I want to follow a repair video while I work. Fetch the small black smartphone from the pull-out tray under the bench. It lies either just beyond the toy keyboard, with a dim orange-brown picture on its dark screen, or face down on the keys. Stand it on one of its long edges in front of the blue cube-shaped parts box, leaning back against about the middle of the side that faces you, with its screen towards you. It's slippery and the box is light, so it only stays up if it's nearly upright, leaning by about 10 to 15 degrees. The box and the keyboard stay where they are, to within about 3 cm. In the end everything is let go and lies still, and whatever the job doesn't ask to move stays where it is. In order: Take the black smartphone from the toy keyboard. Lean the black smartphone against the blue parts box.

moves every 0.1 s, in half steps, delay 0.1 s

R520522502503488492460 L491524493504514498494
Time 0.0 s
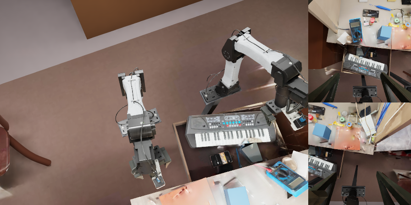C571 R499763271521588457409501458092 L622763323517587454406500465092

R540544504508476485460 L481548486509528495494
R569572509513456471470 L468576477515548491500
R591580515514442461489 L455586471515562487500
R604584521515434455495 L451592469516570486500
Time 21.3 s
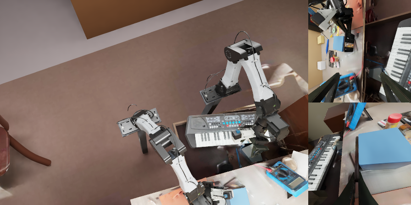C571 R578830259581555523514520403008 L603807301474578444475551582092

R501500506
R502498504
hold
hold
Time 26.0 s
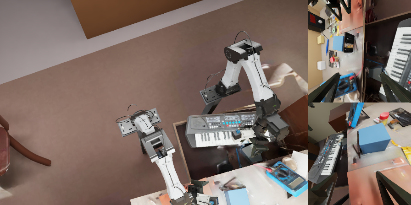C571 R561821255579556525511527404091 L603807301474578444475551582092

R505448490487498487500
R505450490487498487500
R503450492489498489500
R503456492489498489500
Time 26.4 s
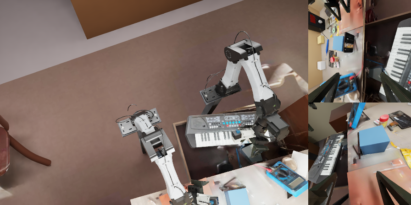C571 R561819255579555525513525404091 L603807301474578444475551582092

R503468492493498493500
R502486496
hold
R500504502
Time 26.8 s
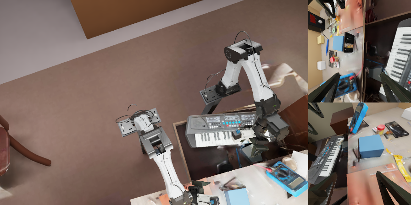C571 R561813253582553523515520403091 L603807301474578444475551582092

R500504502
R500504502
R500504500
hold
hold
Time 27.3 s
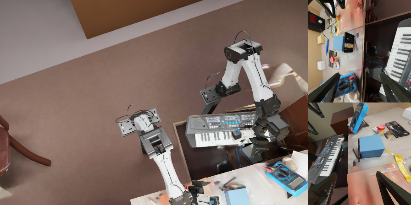C571 R561813254581553523515520403091 L603807301474578444475551582092

hold
R500504500
R500504500
R500504500
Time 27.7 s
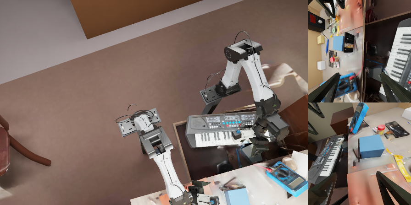C571 R561813253581553523515520403091 L603807301474578444475551582092

R500504500
R500504500
R500504500
R500504500
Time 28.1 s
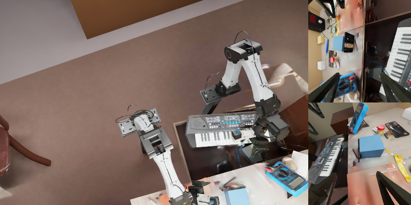C571 R561813253581553523515520403091 L603807301474578444475551582092

R500504500
R500504500
R500504500
R500504500
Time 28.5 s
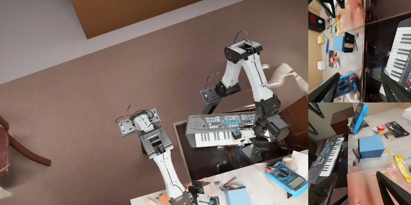C571 R561813253581553523515520403091 L603807301474578444475551582092

R500504500
done
